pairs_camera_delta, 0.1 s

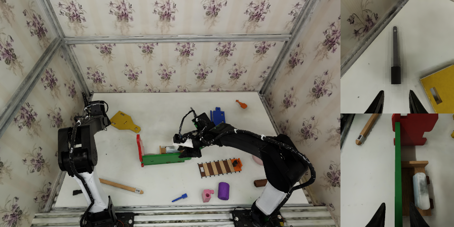R 49 181 862, -70 51 51, -8 -76 64, 33. L -392 55 1014, -40 8 91, 80 -46 39, 36. Camera 875, 0 -64 -77

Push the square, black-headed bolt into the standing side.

R: position x=+0 y=+0 z=+0 grip=-1 | L: position x=-2 y=-3 z=+0 rotation rx=+0.8 ry=-0.5 rz=+0.1 grip=-1
